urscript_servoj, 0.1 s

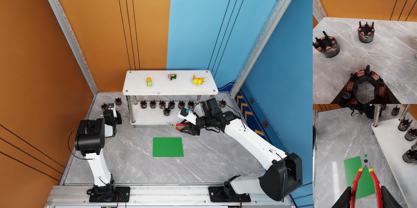R joints 23 79 67 -42 -37 -39, 276 -72 215, 20 73 -65, 96 -26 -1, 46. L joints 6 113 47 37 1 0, 484 356 42, 86 8 -50, 10 -100 1, 49. Camera -133 65 874, 66 0 -76, 0 -100 0
servoj([0.4067, 1.3732, 1.1700, -0.7266, -0.6421, -0.6753]) # right
rq_move(131) # right
servoj([0.1127, 1.9730, 0.8135, 0.6391, 0.0174, 0.0034]) # left
rq_move(124) # left

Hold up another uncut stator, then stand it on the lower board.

rq_move(134) # right
servoj([0.1184, 1.6593, 0.5530, 0.6373, 0.1800, 0.0941]) # left
rq_move(236) # left
